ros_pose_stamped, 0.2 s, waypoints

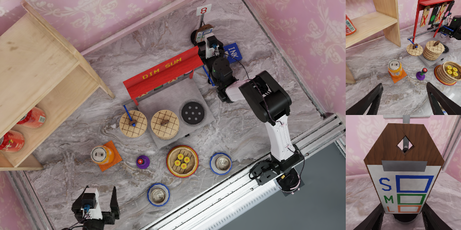R 548 -314 68, 97 -20 -15, -20 -98 -1, 64. L 239 259 242, 73 -46 -50, -53 -84 0, 79. Camera 186 39 1144, 15 -9 -98, -51 -86 0
right_pose: {position: {x: 0.5483, y: -0.3137, z: 0.0684}, orientation: {x: 0.754, y: -0.080, z: 0.649, w: 0.062}}
right_gripper: {position: 0.0639}
left_pose: {position: {x: 0.2388, y: 0.2585, z: 0.2416}, orientation: {x: 0.831, y: -0.241, z: 0.482, w: 0.139}}
left_gripper: {position: 0.0788}

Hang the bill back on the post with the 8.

right_pose: {position: {x: 0.5479, y: -0.3144, z: 0.0635}, orientation: {x: 0.759, y: -0.081, z: 0.643, w: 0.064}}
right_gripper: {position: 0.0511}
left_pose: {position: {x: 0.2388, y: 0.2585, z: 0.2415}, orientation: {x: 0.831, y: -0.241, z: 0.482, w: 0.139}}
left_gripper: {position: 0.0796}
